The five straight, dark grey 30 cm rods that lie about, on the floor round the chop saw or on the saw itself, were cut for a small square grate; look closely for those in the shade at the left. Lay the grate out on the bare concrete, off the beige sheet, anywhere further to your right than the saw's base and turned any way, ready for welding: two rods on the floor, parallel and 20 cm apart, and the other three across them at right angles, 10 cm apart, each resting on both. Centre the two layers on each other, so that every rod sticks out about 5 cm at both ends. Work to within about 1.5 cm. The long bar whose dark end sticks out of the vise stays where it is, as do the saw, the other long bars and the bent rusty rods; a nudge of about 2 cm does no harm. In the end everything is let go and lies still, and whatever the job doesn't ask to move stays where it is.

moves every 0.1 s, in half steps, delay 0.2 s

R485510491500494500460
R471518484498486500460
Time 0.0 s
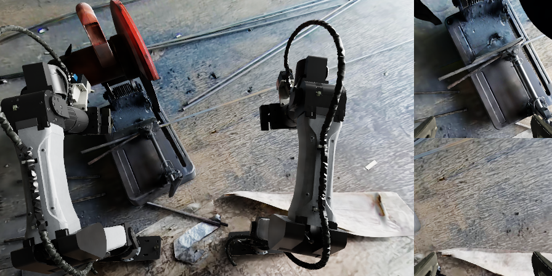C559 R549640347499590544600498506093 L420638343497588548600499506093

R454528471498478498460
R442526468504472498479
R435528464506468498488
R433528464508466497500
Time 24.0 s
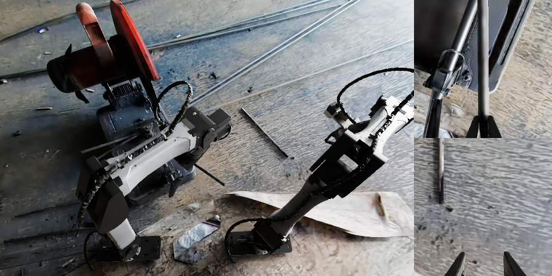C559 R608682358475591534583502556038 L483675335476595521562499578010

L564508552516516507491
L562510552516518507491
L558512556516520507491
L558516556516520507491
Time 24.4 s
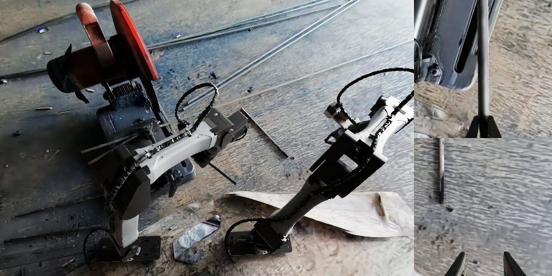C559 R607682358475591534583502556038 L494681340475594523567499574010

L558516556514520507491
L558520556514520507491
L556520556514520507491
L551518551514518507491
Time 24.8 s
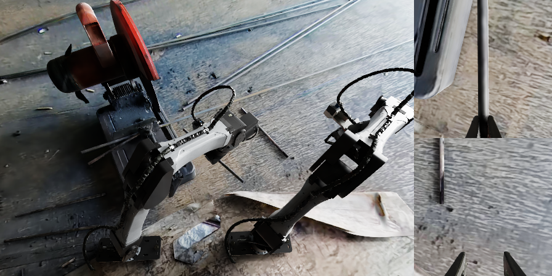C559 R607682358475591534583502556038 L502690347475593526572500569010

L539502540514514505491
L532496534514514505491
L528490530512512505491
L528490530512512505491
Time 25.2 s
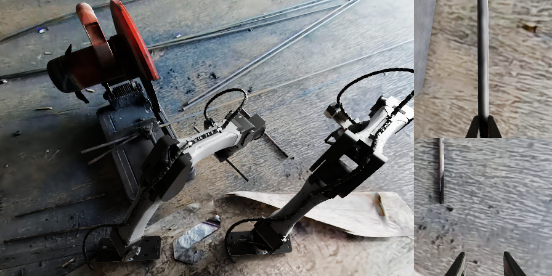C559 R607682358475591534583502556038 L509699353475593527576501565010

L526490526512510505491
L519488521512510505491
L517482519512508505491
L517478521512508503491
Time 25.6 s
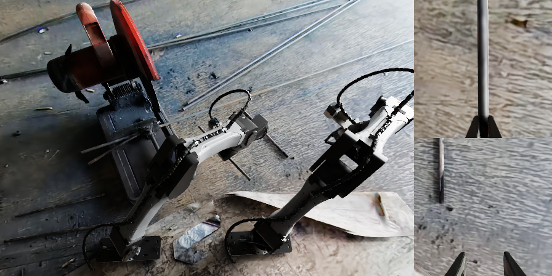C559 R607682358475591534583502556038 L513703356476593528578502562010

L517478521512508503491
L515480519512508505491
L515480517512508505491
L511476515512506505491
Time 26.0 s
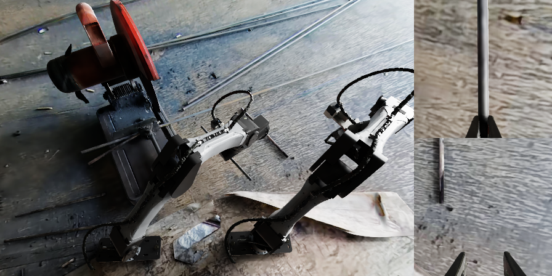C559 R607682358475591534583502556038 L514705357476593528579502561010

L509472513512506505491
L507466514512506503491
L507466512512504503491
L507466512512504503491
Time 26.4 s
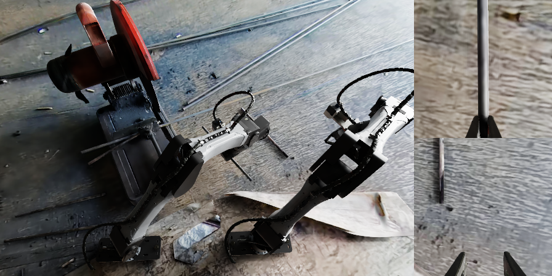C559 R607682358475591534583502556038 L515707358476593528580502560010

L505466512512504503491
L503470508510504505491
L498478504506502506491
L496484500
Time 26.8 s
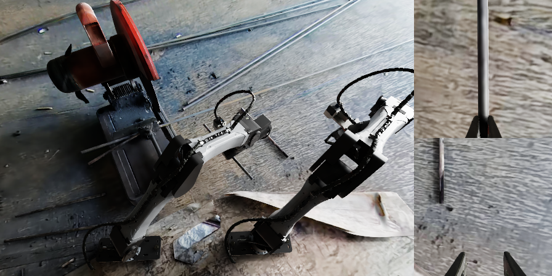C559 R607682358475591534583502556038 L516705359477592531581500559010

L494490500
L494498498
hold
hold
